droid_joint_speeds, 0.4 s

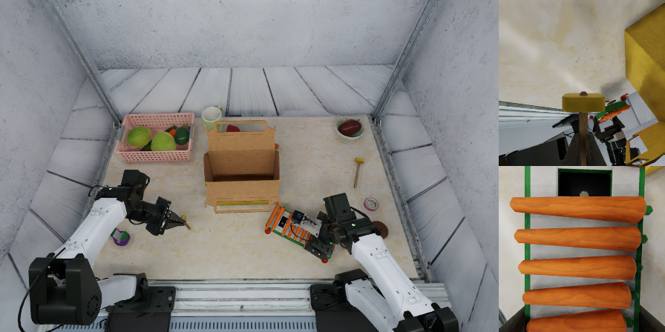R joints 14 51 29 -48 -15 -47, 169 -218 78, 26 33 -91, 88 -46 9, 80. L joints -1 71 45 -57 42 -63, 201 185 129, 6 -67 -74, 84 -36 40, 7. Camera -140 -36 950, 55 1 -83, 0 -100 -2

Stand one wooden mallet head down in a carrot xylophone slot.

[0.77, 0.30, 0.08, 0.32, 0.11, 0.34, 0.57, -0.11, -0.04, -0.03, 0.04, 0.03, -0.20, 1.00]
